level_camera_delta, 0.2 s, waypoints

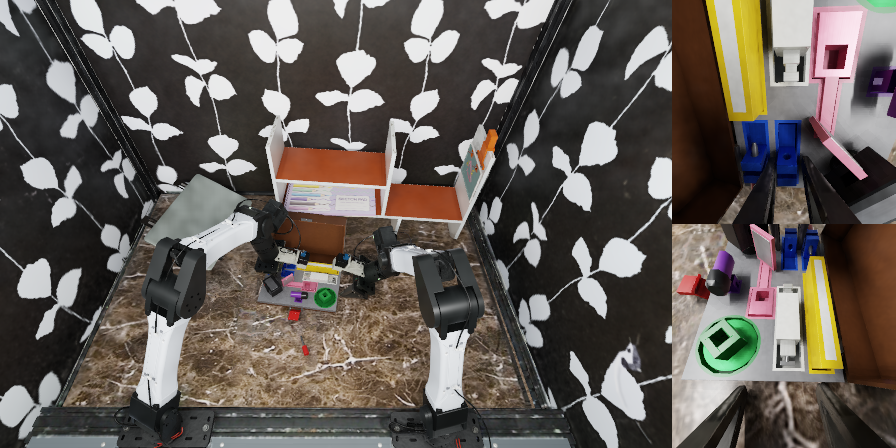R 40 866 502, -72 70 7, 10 0 100, 70. L -158 851 534, 17 99 1, -13 4 -99, 28. Camera 882, 1 76 65, 100 -2 0

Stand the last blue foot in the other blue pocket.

R500500500500500500501 L501464500502488498508
